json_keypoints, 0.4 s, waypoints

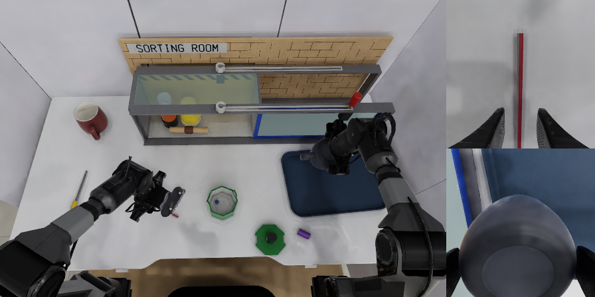R 357 -314 133, 23 -2 -97, -97 3 -23, 92. L 229 192 65, 1 0 -100, -90 44 -1, 27. Camera 2 2 868, 45 -1 -89, 0 -100 1
{"right": {"points": [328.9, -312.4, 249.5, 411.0, -316.2, 145.8, 302.5, -312.4, 119.8]}, "left": {"points": [227.8, 192.0, 184.6, 208.5, 202.4, 64.3, 250.3, 181.9, 64.8]}}

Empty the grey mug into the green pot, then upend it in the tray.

{"right": {"points": [346.1, -419.8, 217.4, 396.8, -450.4, 102.1, 312.7, -401.0, 93.6]}, "left": {"points": [228.3, 193.9, 184.6, 208.7, 202.4, 64.2, 250.0, 182.0, 64.9]}}
